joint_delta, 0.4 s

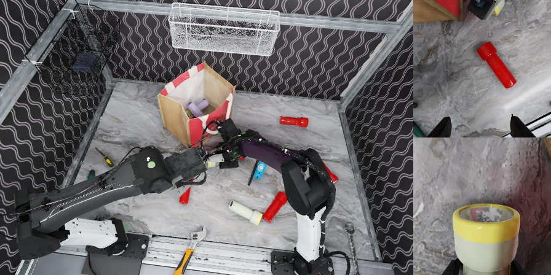R joints 38 120 83 -36 -7 -68, 346 -13 24, 15 27 -95, 94 25 22, 48. L joints -58 74 73 -75 -20 -15, 181 125 209, 40 -1 -91, -60 -76 -26, 57. Camera -85 20 884, 53 4 -85, 11 -99 2

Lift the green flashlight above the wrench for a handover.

R500500500509500500496 L288560489478282348501
